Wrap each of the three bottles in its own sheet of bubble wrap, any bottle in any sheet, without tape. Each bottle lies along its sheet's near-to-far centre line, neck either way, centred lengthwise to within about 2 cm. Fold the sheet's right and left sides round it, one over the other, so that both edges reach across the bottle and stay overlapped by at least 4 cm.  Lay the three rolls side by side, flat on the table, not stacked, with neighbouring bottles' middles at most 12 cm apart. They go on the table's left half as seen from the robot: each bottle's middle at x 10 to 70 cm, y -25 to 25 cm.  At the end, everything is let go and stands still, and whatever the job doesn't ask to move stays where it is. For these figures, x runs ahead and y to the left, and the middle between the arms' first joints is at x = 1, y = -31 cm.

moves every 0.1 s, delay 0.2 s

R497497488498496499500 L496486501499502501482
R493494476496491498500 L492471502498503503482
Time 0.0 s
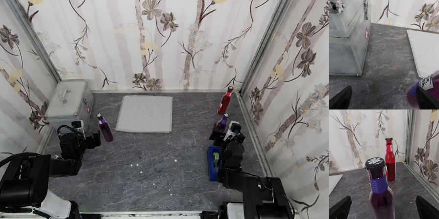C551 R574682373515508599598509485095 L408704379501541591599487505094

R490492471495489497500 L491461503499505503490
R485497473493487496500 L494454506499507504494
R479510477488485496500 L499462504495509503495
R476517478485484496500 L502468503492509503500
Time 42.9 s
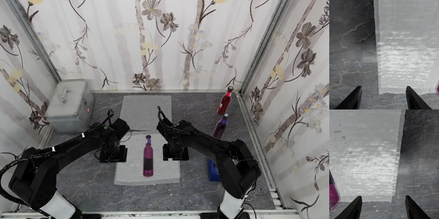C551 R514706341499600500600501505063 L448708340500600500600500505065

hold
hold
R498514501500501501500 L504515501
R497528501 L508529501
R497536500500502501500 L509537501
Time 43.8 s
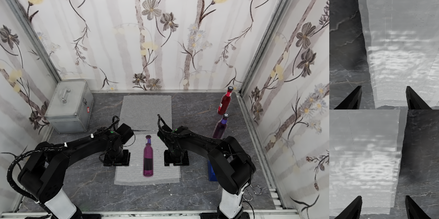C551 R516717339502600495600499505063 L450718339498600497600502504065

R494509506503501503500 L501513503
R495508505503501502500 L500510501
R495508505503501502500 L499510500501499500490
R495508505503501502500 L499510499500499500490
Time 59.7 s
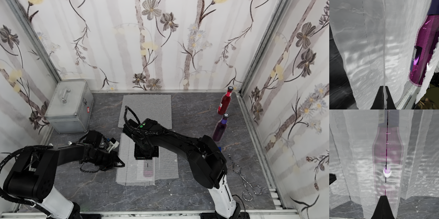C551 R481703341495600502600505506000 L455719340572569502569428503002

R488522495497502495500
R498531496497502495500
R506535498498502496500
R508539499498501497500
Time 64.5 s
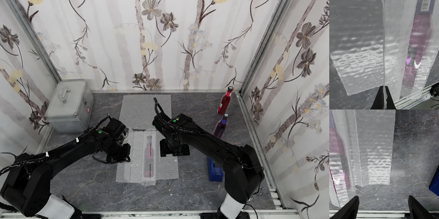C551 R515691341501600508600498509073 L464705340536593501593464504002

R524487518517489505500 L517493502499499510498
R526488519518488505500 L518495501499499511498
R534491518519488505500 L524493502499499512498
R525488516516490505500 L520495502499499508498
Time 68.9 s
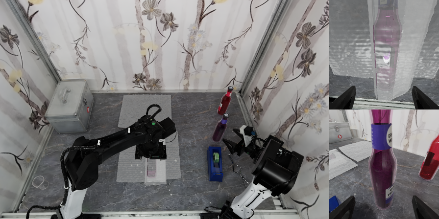C551 R582697371434517573574500567083 L488701340494600497600506505085

L501494503502501494500
L505494503502501494500
L508493503502502494500
L508494503502502494500
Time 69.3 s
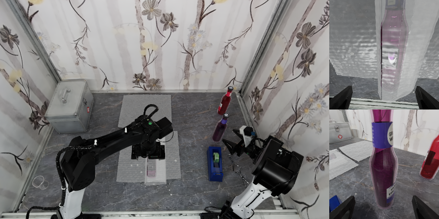C551 R582698371434518573574501567083 L485701340494600497600506505093

L507494502502502495500
L507494502502501495500
L506494502501501495500
L505496501501501496500
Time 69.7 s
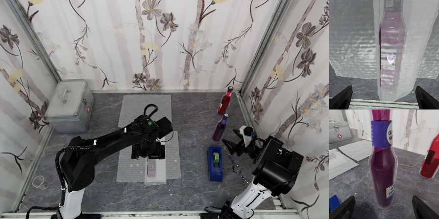C551 R582698371434518573575501566083 L486701341495600498600505505093

L503499500
hold
hold
hold
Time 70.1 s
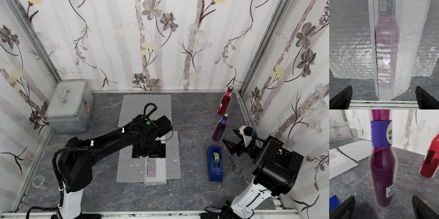C551 R582698371435518573575501566083 L487699341499600500600501504093

hold
hold
R490496490495500500500 L489496499
R480492480489501500500 L479491499
R476491475486501500500 L474488499
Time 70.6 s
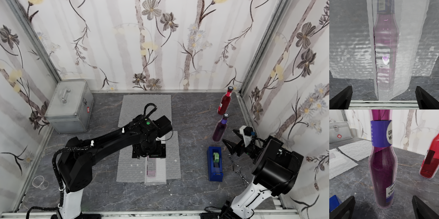C551 R582698371435519573575501566083 L487700341500600500600500504093

R470494470482501501507 L468488500
R467501467478500503507 L463492498
R467506466477501504500 L463497497
R467505466476500504500 L463498499
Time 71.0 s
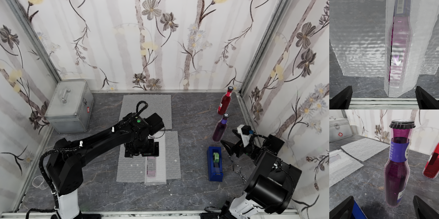C551 R576691365437527573576503565088 L478697341500600500600500505093

R466506465475501504500 L463498500
R469506468476501504500 L466498500
R468507471476502504500 L464498501
R467510474474503504500 L463498501
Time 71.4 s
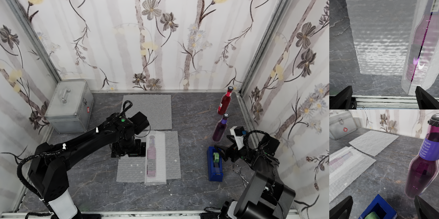C551 R567688356437539567576513564090 L465696340499600499600501506093

R469511478475504504500 L465499500
R470513484474506503500 L464499500
R471516489473508502500 L463499500500503500500
R473516492475509502500 L464500499500503501500
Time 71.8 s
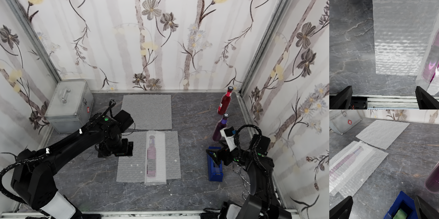C551 R556687349437550559575523561090 L452695340500600500600500507093

R471516495474510501500 L478500500500504501500
R469515498473512500500 L492500499499504501500
R478511500479510500500 L499501499499504501500
R478508504479511501500
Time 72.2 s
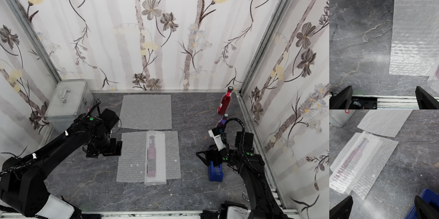C551 R545691345438563546576537553090 L442694340500600501600499507093

R475508505478512501500 L501501499
R476506504482509501500 L501501499
R473507503481508502500
R471507504480509503500
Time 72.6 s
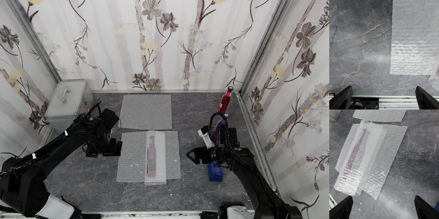C551 R535694344440572534579546541090 L442694340501600501600499505093

R475506505483507502500
R470506503483506503500
R467506503481506504500
R472504503485505504500
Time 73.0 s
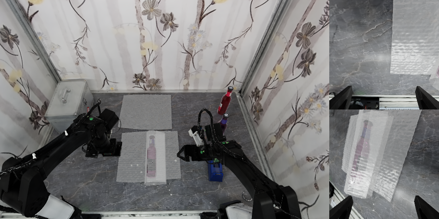C551 R526696343440576523579554529090 L442694340500600500600500504093

R468505503484504506500
R466504502484504507500
R467503503486502507500
R467503503488501508500
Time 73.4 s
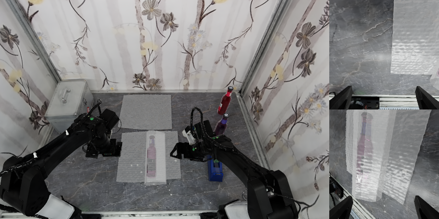C551 R518699343439578513579559517090 L441695340500600499600500504093

R471503503489501509500
R471504503490501509500
R476502503492500508500
R481503503495500506500
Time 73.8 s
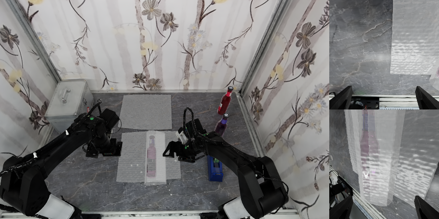C551 R510701342436577503577564508090 L442694340500600500600500504093

R484503505497500506500
R486506504498500505500
R487507503498500504500
R489509501498499504500
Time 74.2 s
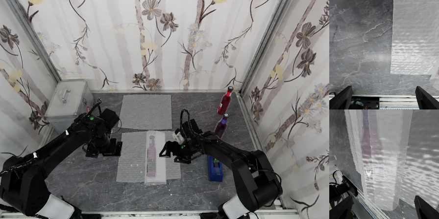C551 R506703342433575499574567504090 L442694340500600500600500504093

R490511500497499503500
R491512499496499503500
R492511497496499503500
R493508496497499503500
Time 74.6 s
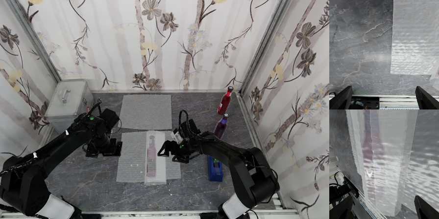C551 R504704344432573499573568504090 L442694340500600500600500504093

R494506496498499502500
R495505497498499502500
R495505497498499502500
R496505497497499502500
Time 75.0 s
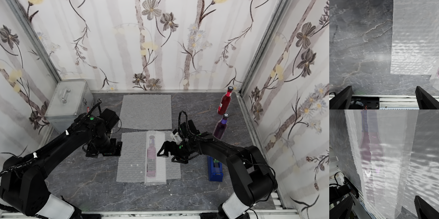C551 R504705344431573499573569503090 L442694340500600500600500504093

R497505497
R498503497
R498501498
hold
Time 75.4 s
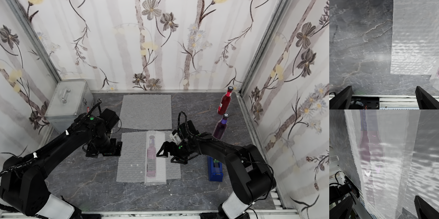C551 R503706343431572497572570502090 L442694340500600500600500504093

hold
hold
hold
R497508500
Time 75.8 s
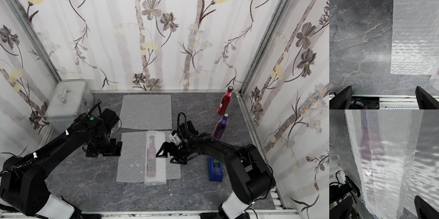C551 R502706343430571496571570502090 L442694340500600500600500504093

R493515500500500498500
R490518500
R490516502
R491509505503502499500
R492504507503502499500
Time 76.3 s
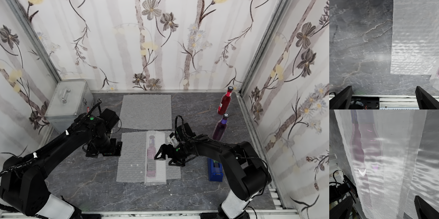C551 R500711341430572493572570502090 L442694340500600500600500504093

R492502507503502499500
R491501507503502498500
R493499507503502498500
R495497507503502498500
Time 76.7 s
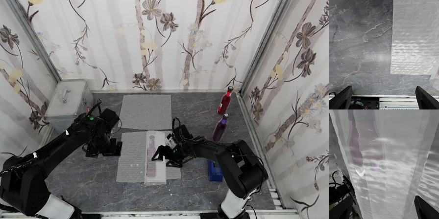C551 R497712341430571494571570502090 L442694340500600500600500504093

R497494508502502498500
R497490508502502498500
R496487508503502498500
R495485507503502498500
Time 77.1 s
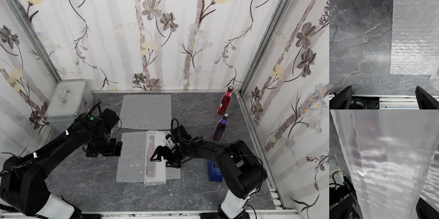C551 R495712341430571494571570502090 L442694340500600500600500504093

R496484507503502498500
R496482507503502499500
R497483508504502499500
R498485508504501499500
